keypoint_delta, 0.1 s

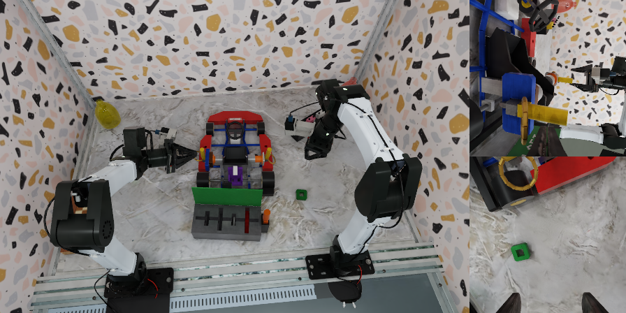R 227 739 494, -20 98 2, 34 5 94, 53. L -145 752 492, 92 26 28, 24 -97 10, 2. Camera 910, -1 84 54, 100 2 0

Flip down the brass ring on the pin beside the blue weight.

R500489499491501507493495516 L499529507499504498501496500
